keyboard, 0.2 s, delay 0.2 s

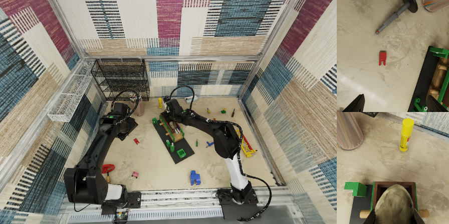R -9 764 598, -36 69 63, 87 0 49, 39. L -227 701 428, 3 92 39, 68 -30 67, 75. Camera 889, 0 78 63, 100 0 0

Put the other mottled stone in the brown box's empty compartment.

R> f5 x39 L> x1
